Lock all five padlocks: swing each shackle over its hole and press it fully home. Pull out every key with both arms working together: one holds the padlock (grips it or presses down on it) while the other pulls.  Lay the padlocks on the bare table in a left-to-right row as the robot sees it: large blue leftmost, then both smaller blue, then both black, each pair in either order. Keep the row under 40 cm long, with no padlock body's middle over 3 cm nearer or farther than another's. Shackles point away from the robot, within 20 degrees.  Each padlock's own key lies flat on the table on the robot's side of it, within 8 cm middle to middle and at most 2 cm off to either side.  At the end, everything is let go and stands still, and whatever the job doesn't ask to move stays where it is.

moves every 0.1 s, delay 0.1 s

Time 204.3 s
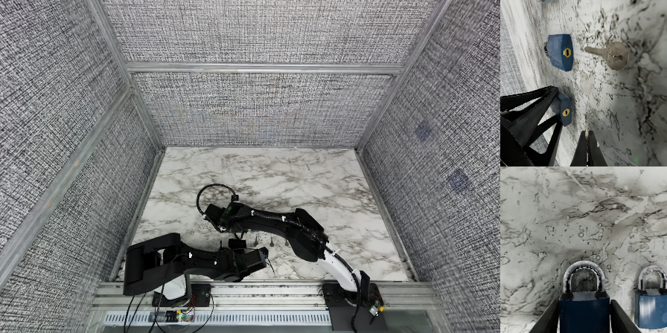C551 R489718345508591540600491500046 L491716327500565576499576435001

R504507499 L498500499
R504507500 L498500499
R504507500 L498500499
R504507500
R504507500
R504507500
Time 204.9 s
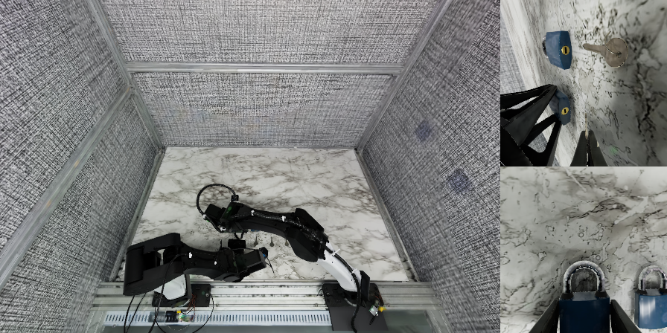C551 R489718345508591540600491500046 L490717327499565576498576435001

R503506499
R501504500
R500502500
R500501499501501500522 L501499500500501500515
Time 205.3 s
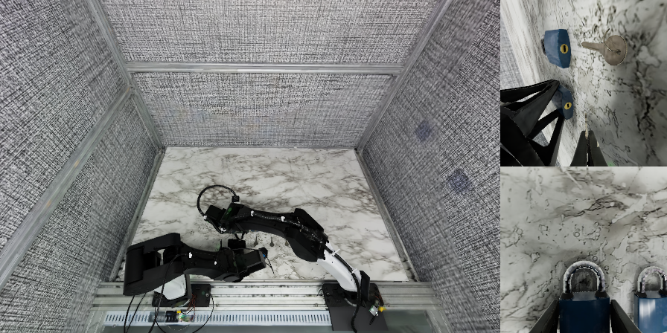C551 R490720345510591540599490499046 L490717327499565576498576435001

R500501499500501500522 L501499500500501500515
R500501499500500500520 L501499500500501500511
R499501498
R499502497
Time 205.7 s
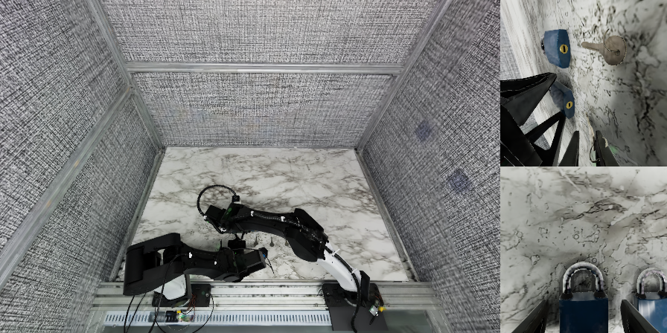C551 R490720346510590542599490499066 L490717327499565576498576435015

R500502497
R500498497 L501499497
R500494497 L501500494
R500486497 L500496489
R500477497 L500492484
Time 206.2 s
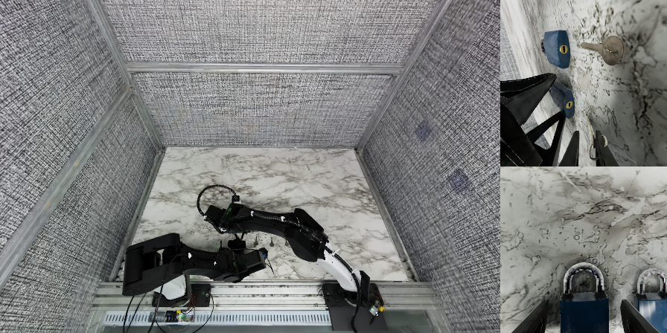C551 R490719346510590542599489499066 L490717326499566575497575434015

R502469497 L495481487
R505464497 L492472493502497499500
R515466496 L484464505502496499500
R521463497 L477463512502497500500
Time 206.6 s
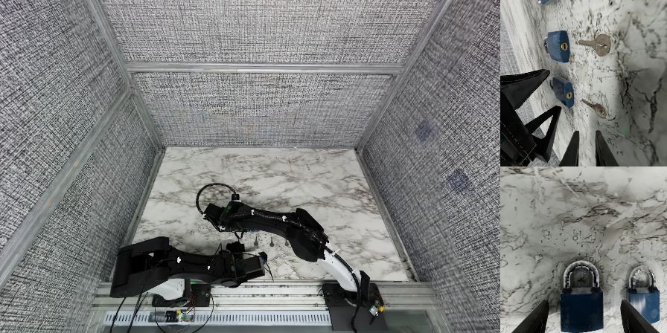C551 R491716346512590541599488499066 L489712322501566575497575434015

R519465498 L478471512502498502500
R524472498 L475476515501500504500
R530481499 L472481515499502506500
R530487499 L474484515499502506500
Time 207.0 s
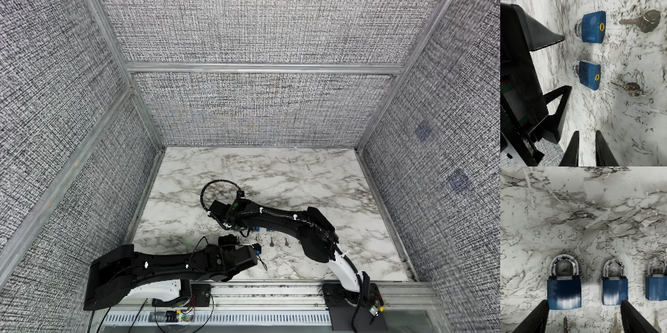C551 R497709344511590541599488499066 L483702327501565576503576435015

R531484500 L472488515499503505500
R531480501501499505500 L471494515498504507500
R530482500500499504500 L473496514498504506500
R531480501500499505500 L478494514498505504500
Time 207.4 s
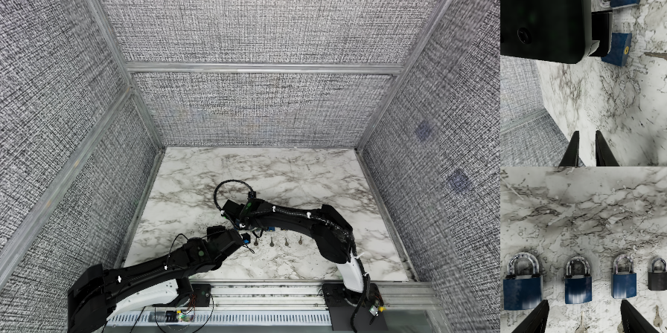C551 R510708343514590540599486498066 L472696333498564577504577436015

R532482501500498505500 L482494514498507503500
R537486498499498503500 L482494516498506502500
R538485498499498504500 L487493515499506501500
R536485499500497504500 L492493514500507500500
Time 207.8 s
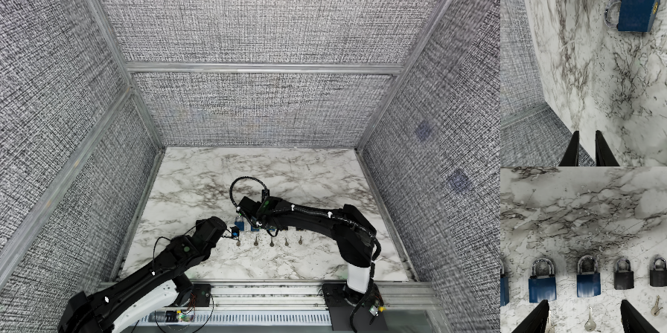C551 R522704344514590541599486497066 L462694337495566575502575434015

R538486498499497504500 L494491515501507499500
R524489498499497504500 L499490513502507498500
R524490498498497504500 L503490511503506498500
R527492496498496504500 L506490510503506498500
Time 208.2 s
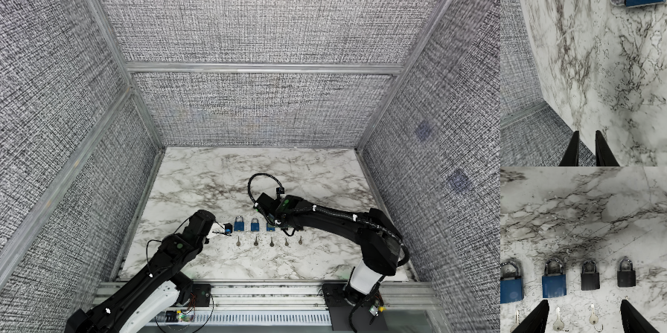C551 R535701344514589542599487496066 L457694339495568573500573432015

R537492494497497504500 L504488511504504497500
R527491495498497504500 L503488511504503497500
R524490496498496505500 L505487511505503497500
R526493495497496504500 L508487510505503497500
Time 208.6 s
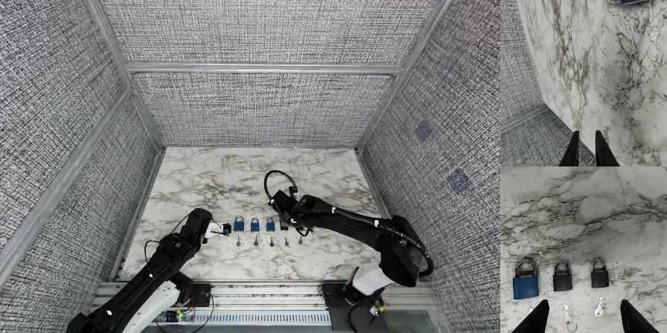C551 R547698344514589543599487495066 L456694340496569572497572431015

R535494493496496504500 L508487510505502496500
R524494495497496504500 L507487509505501496500
R523494494497495504500 L507487509505501496500
R526495494497495504500 L507487510505501496500
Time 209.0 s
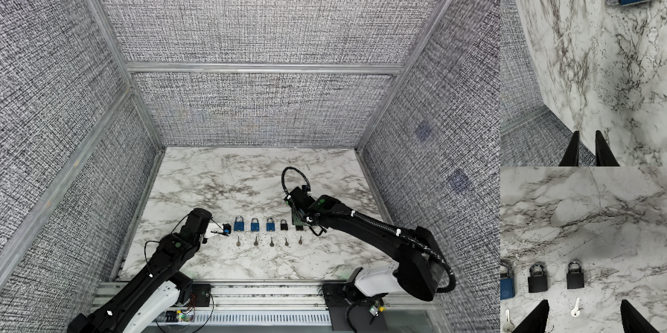C551 R558696344514589543599487494066 L456694340497569572497572430015

R532496492496495504500 L507487510505501496500
R535493494497495504500 L506487510505501496500
R533493493497494504500 L506486510506501496500
R527497492496493503500 L506486510506501497500
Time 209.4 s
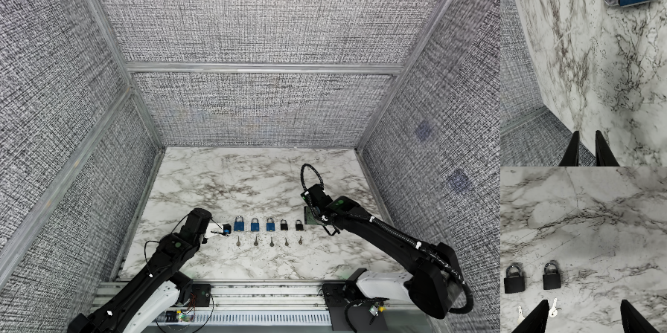C551 R570694344514589543599488493066 L456694340497570572497572430015

R524498491496493503500 L507487509506501497500
R518499492496492504500 L506487509505501497500
R516499493497493504500 L506487509505500497500
R508499494497493504500 L506487509505500497500
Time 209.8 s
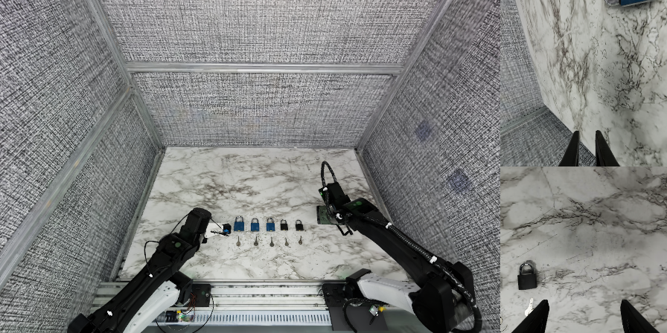C551 R581692343515589542599487493066 L456694340498569572497572430015

R504500494497493504500 L506487509505500497500
R503500495497493505500 L505486509506500496500
R503500495498494505500 L505486509506500496500
R502499495499494505500 L505487509505500497500
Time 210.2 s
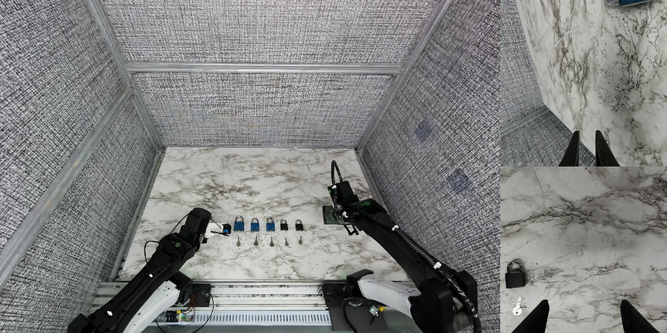C551 R586691342515590541599487494066 L456694340498569572497572431015

R500500495499494505500 L506488509505500497500
R497500496499495505500 L506488509505500497500
R497500496499495505500 L506487509505500497500
R498500496499495505500 L505487509505500497500
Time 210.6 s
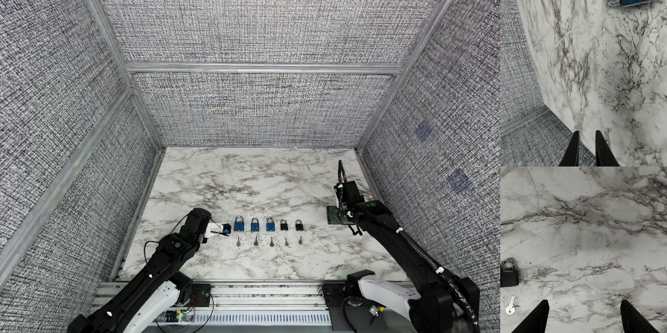C551 R589691342514590541599486495066 L456694340498569572497572431015

R498500496499496505500 L505487509505500497500
R495500496499496505500 L505487509506500496500
R492501496499496506500 L505487509505500497500
R492501497499496506500 L506487509505500497500
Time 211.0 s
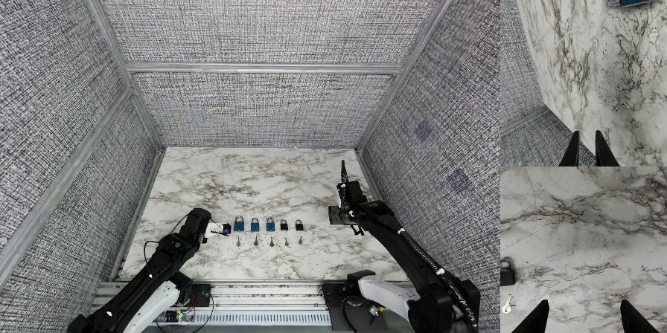C551 R591691342514590541599486496066 L456694340498569572497572431015

R492501497499496506500 L506488509505500497500
R492501497499496505500 L506487509505500497500
R492500497500496505500 L505487509505500497500
R492500497500497505500 L505487509506500497500
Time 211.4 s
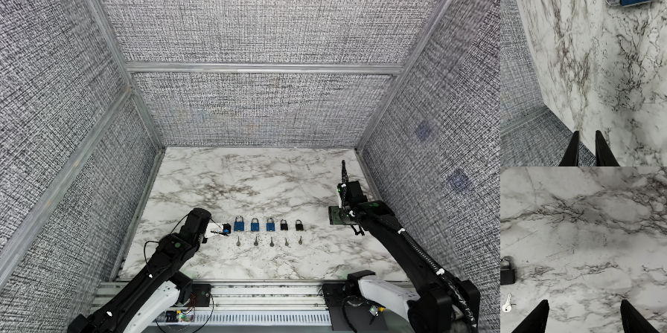C551 R591691342514590541599487496066 L456694340498569572497572431015

R492500497500497505500 L505486509506500496500
R492501497500497505500 L505487509505500497500
R492501497500497505500 L505488509505500497500
R492501497500497505500 L506488509505500497500
R492500498500497505500 L506487509505500497500
R492500498500497505500 L506488509505500497500
R492500499500497505500 L505487509505500497500
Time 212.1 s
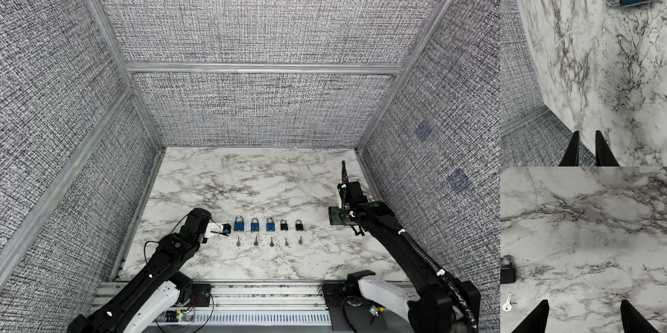C551 R590691341513590541599487497066 L456694340498569572497572431015

R493500499500497504500 L505487509506500497500
R494500499500497504500 L505487509505500497500
R494500499500498504500 L505487509505500497500
R494500499500498504500 L505488509505500497500
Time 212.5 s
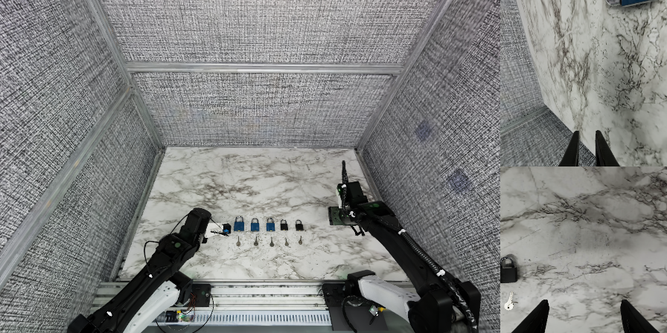C551 R590691341512591540599488497066 L456694340498569572497572431015

R495500499500498504500 L506487509505500497500
R495500499500498504500 L506487509505500497500
R495500499500498503500 L505487509505500497500
R495500499500498503500 L505486509506500496500
R495500499500498503500 L505487509506500496500
R495499499500498503500 L506488509505500497500
R495500499500498503500 L506488509505500497500
R495500499500498503500 L506488509505500497500
R495500499500498503500 L505487509505500497500
R495500499500498503500 L505487509505500497500
R495500499500498503500 L505487509505500497500
R495499499500498503500 L506487509505500497500
R496500499 L506487509505500497500
R497500499 L505487509505500497500
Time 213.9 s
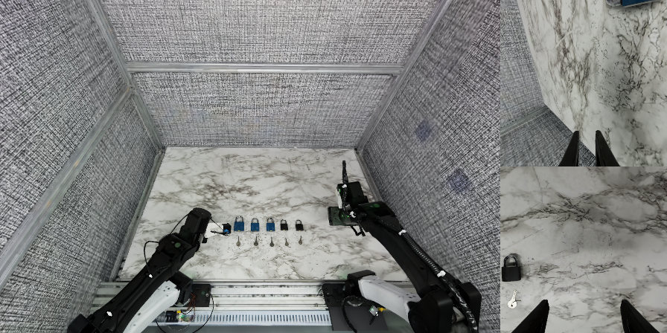C551 R589691341510591541599490498066 L456694340498569572497572431015

L505487509505500497500
L505487508505500497500
L505487508505500497500
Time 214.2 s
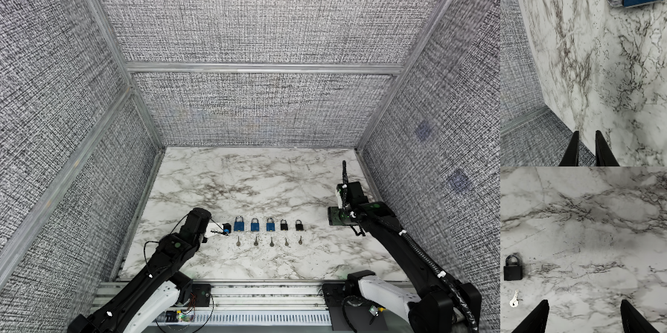C551 R589691341509591541600491499066 L456693340498569573497573431015

done
